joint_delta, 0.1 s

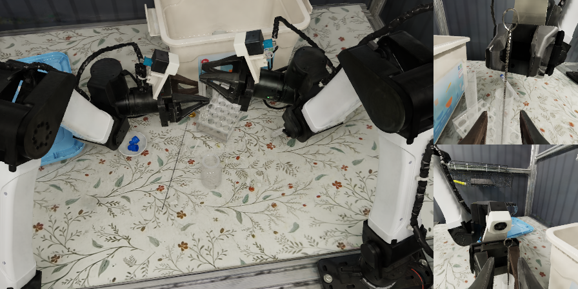R joints 16 113 42 84 -56 8, 367 -48 182, 29 95 12, 96 -29 2, 22. L joints -25 130 61 70 65 -3, 371 -34 116, 1 -100 0, -100 -1 4, 33. Camera -141 8 711, 54 -8 -84, -14 -99 0

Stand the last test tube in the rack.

R496496498501498500501 L502497500511502508501
